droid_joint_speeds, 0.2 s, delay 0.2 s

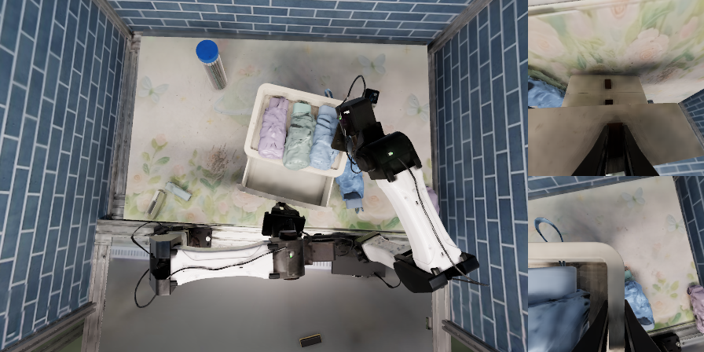R joints 29 89 95 -74 18 36, 324 -190 257, 45 -11 -89, -20 -98 1, 17. L joints -86 103 98 -83 -32 100, 120 -20 202, 54 4 -84, 6 99 8, 18. Camera 124 24 926, 11 1 -99, 5 -100 -1

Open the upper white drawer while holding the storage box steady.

[0.00, 0.01, 0.01, 0.00, 0.00, 0.00, 0.87, -0.11, -0.01, -0.01, -0.06, -0.01, -0.11, 0.85]
